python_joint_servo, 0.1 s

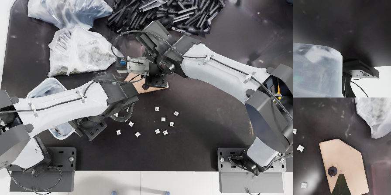R joints 46 107 70 -35 -16 -41, 248 9 62, 2 40 -92, 100 -2 1, 0. L joints -58 96 54 -80 -6 -15, 87 202 72, -20 51 -84, -72 -65 -22, 6. Camera 1 1 865, 22 0 -98, 1 -100 0
right.servo_j([0.800, 1.864, 1.214, -0.605, -0.273, -0.716])
right.gripper.move(0.000)
left.servo_j([-1.011, 1.673, 0.935, -1.405, -0.098, -0.267])
left.gripper.move(0.006)

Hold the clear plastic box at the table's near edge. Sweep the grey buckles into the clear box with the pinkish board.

right.servo_j([0.800, 1.863, 1.214, -0.605, -0.273, -0.714])
left.servo_j([-1.015, 1.667, 0.936, -1.407, -0.093, -0.269])
left.gripper.move(0.000)
